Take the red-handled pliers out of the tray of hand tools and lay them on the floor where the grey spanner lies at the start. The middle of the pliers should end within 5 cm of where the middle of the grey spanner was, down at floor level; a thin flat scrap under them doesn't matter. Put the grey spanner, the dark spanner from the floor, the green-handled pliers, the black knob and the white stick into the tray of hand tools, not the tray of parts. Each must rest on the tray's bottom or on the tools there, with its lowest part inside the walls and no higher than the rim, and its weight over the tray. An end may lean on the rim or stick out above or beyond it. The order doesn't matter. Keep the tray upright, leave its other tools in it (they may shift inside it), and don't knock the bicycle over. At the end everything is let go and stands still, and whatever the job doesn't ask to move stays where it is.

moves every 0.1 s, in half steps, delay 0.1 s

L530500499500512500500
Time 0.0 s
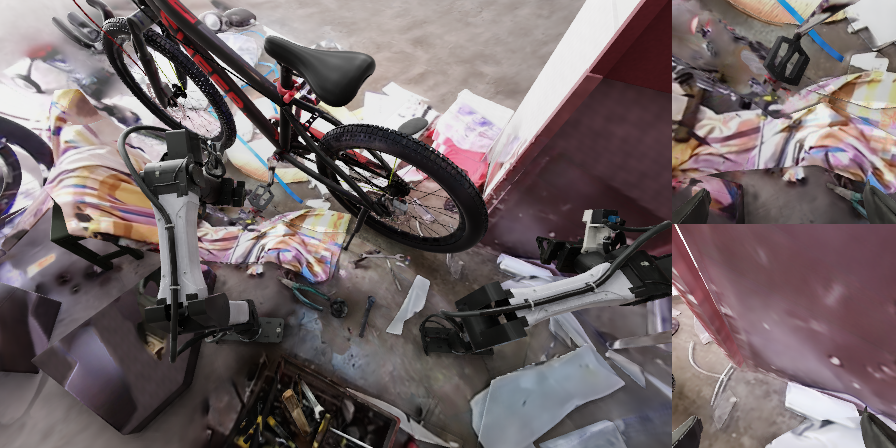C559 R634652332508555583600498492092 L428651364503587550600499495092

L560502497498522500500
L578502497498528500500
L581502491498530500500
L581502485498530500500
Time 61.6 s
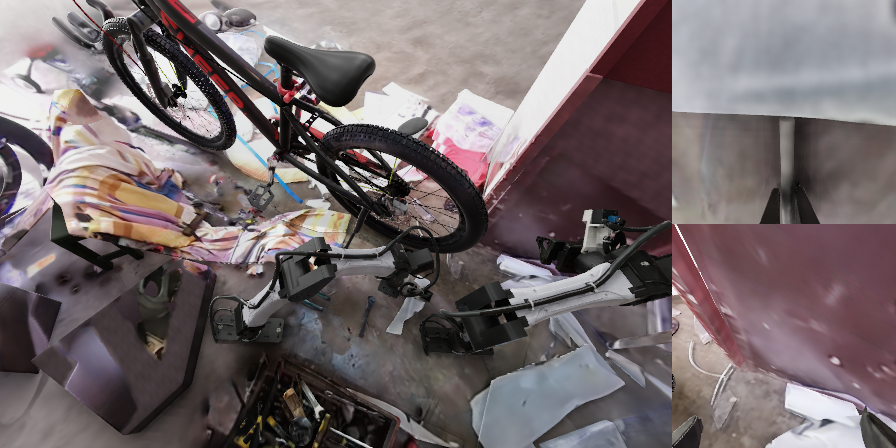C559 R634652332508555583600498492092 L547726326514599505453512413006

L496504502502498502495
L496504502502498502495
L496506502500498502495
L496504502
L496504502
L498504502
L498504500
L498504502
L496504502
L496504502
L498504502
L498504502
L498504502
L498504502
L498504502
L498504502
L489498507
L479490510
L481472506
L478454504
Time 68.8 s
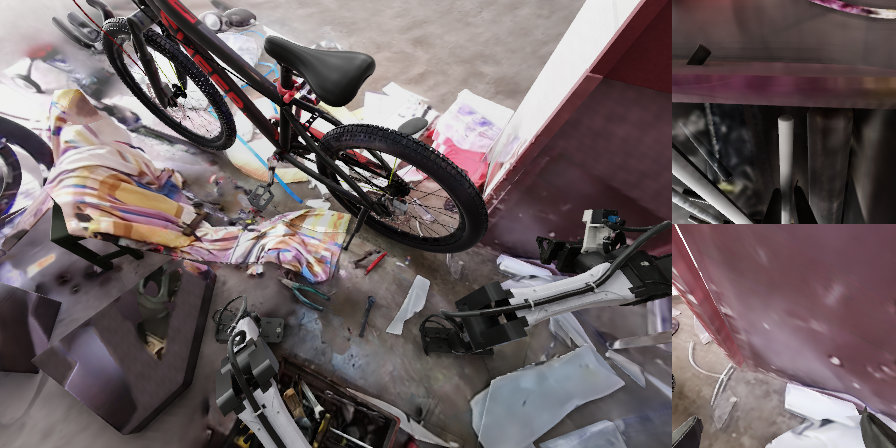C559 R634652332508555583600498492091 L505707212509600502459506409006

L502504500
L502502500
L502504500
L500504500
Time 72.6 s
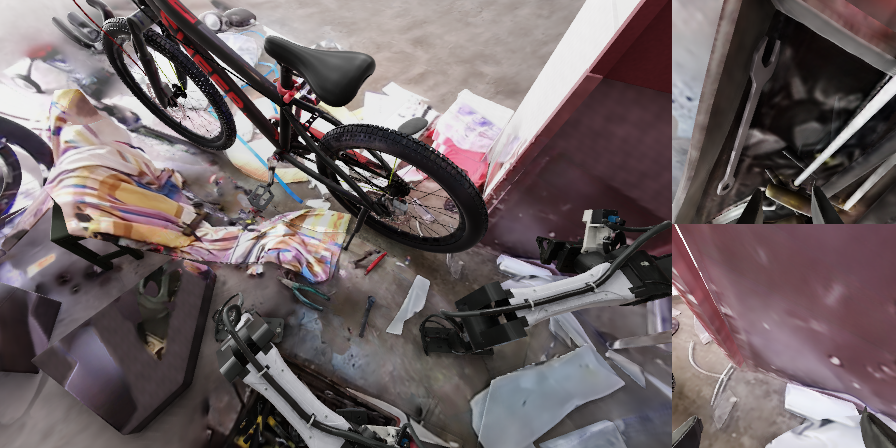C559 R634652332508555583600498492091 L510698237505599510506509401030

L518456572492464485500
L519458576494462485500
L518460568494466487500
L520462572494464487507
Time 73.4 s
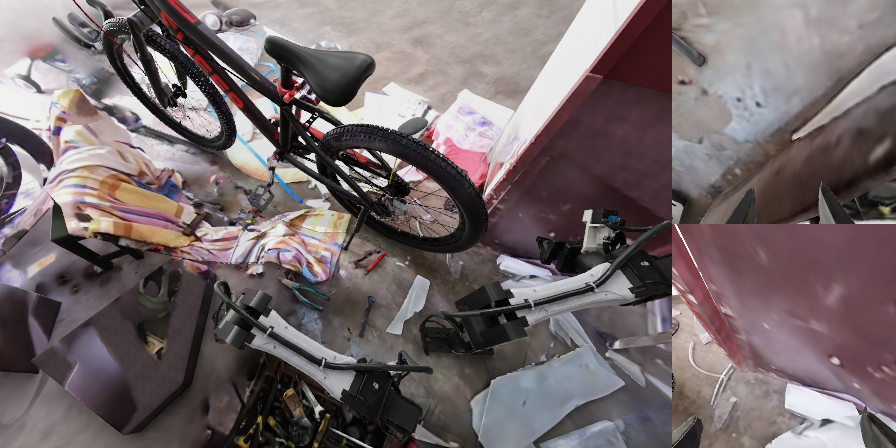C559 R634652332508555583600498492091 L515698259504599510542507409037

L516470571498468486500
L517474577500466486500
L517476579500464486500
L514474571500468486500
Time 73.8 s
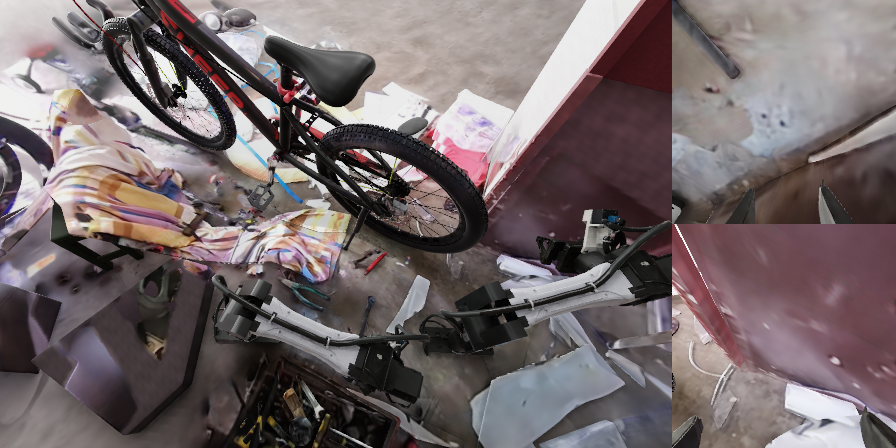C559 R634652332508555583600498492091 L518699270503599510558507418037

L517476575502466486500
L517478579502462484500
L514476571502466486500
L513478577504466485500
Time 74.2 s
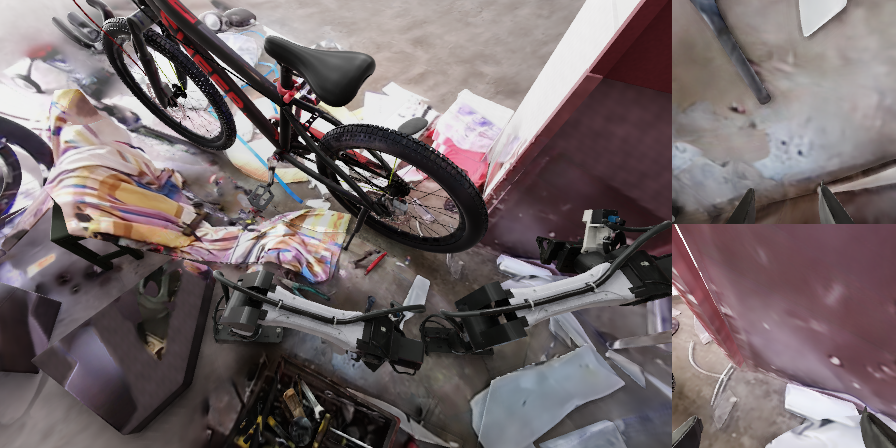C559 R634652332508555583600498492091 L520702282502599511572506431037

L517480579504464485500
L514480573505468487500
L515488575507464489500
L515498575507460489500
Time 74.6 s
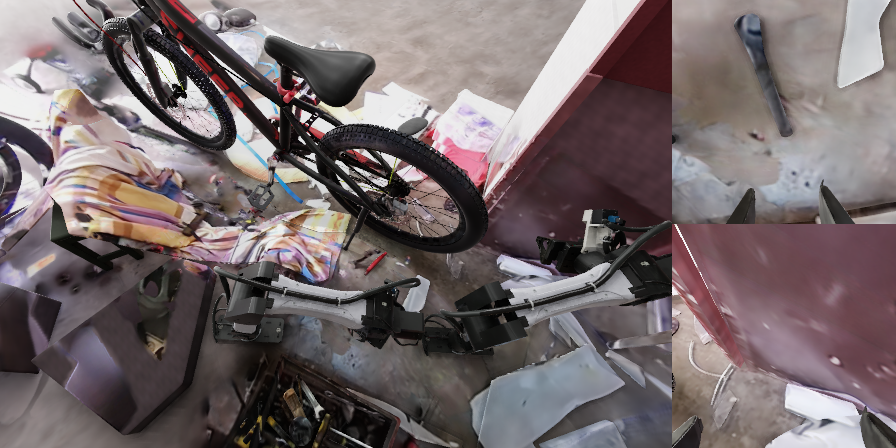C559 R634652332508555583600498492091 L523702292504599512583504444037

L511500561505468491500
L505518546506470495500
L503526530506474497500
L499530526506474497500
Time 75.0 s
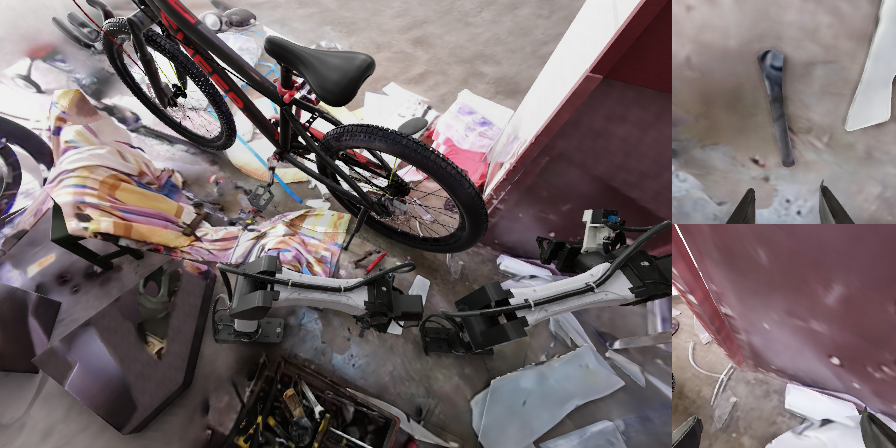C559 R634652332508555583600498492091 L524707299504599513590502457037

L499526526506476497500
L501516526506478497500
L501504522506484497500
L500500518506490497500
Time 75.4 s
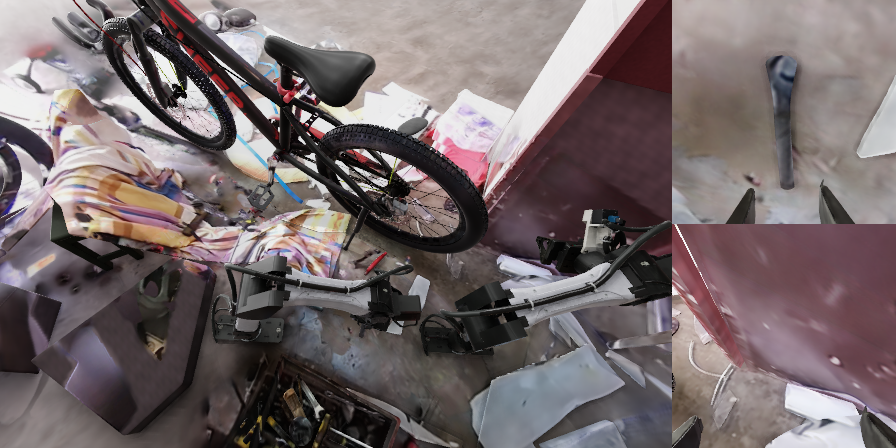C559 R634652332508555583600498492091 L524712301502599514594502466037

L502500516506494495500
L502502516506496495500
L500504516506496497500
L500504516506496497500
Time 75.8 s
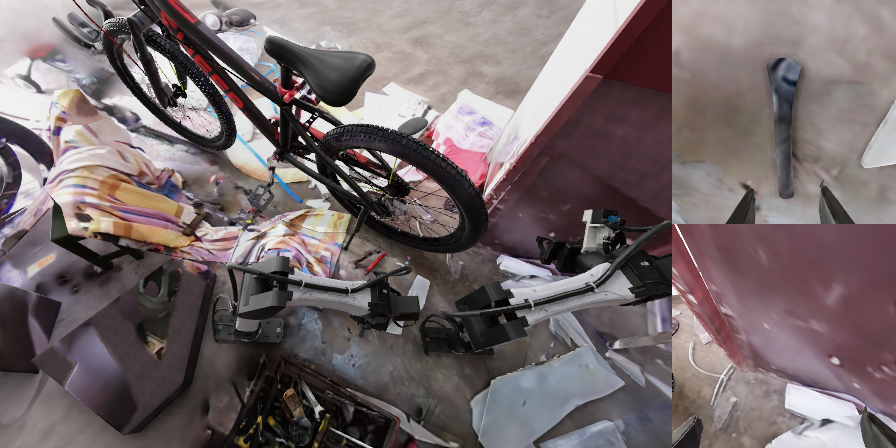C559 R634652332508555583600498492091 L524715301503599514594502467037

L502502516506496497500
L500496516506496497500
L502490516506496497500
L502488516506496497500
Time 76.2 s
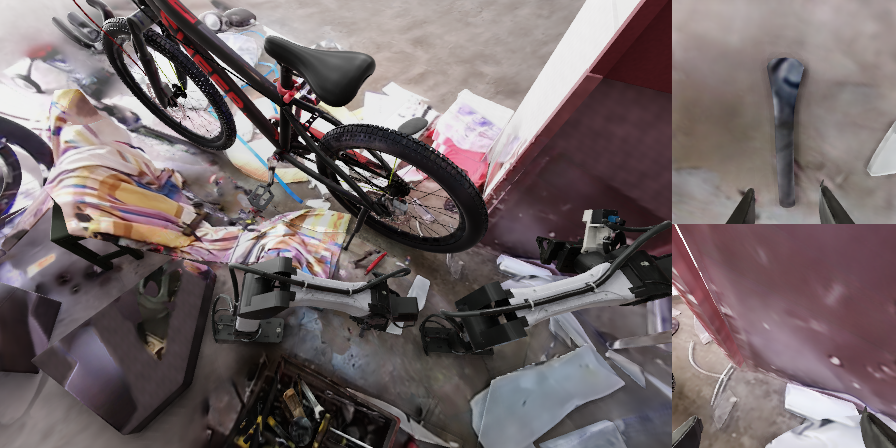C559 R634652332508555583600498492091 L524717301503599514595502467037

L504488514506496497500
L504488514506496497500
L503488512506498497500
L503488510
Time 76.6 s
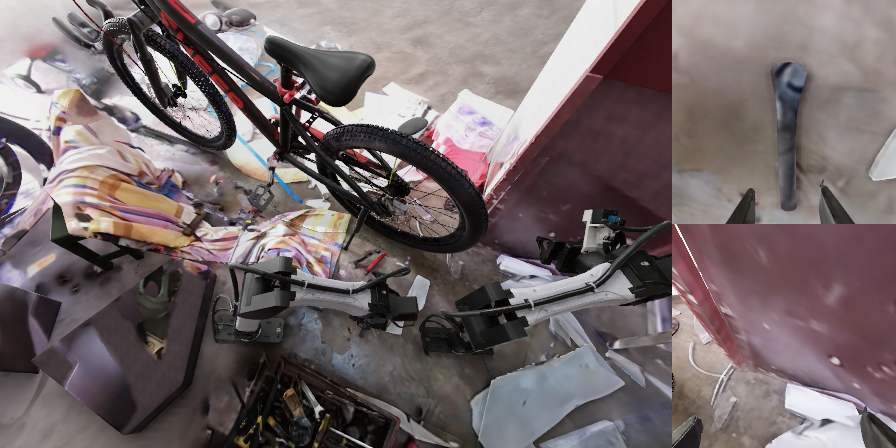C559 R634652332508555583600498492091 L524716302503599516595502469037

L505488506
L504490502
L506490499
L506490499
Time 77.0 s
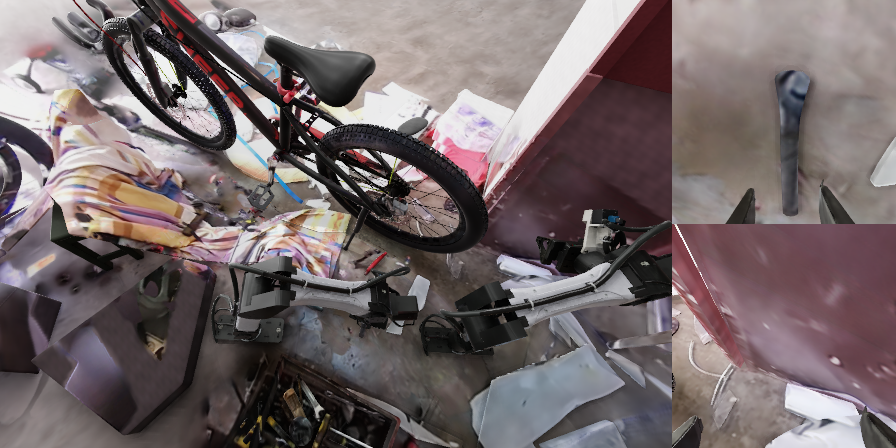C559 R634652332508555583600498492091 L524716303503599517595503469037

L506490499
L506490499
L506490499
L504492500
L502494498
L502494500
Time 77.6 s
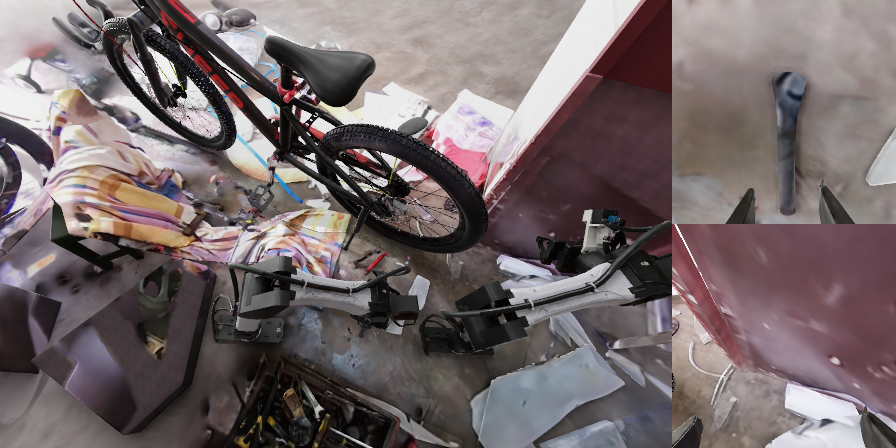C559 R634652332508555583600498492091 L524716303503599517595502469037

L502494498
L502496498
hold
hold
hold
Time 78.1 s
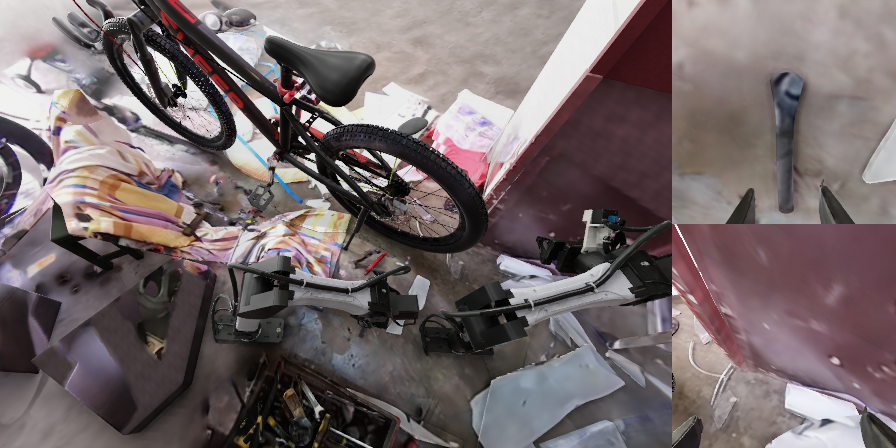C559 R634652332508555583600498492091 L525715303504598517595501469037

hold
L496520496498500498500
L493536493
L483548490496498502500
L473552489497498506500
L475548489497498506500
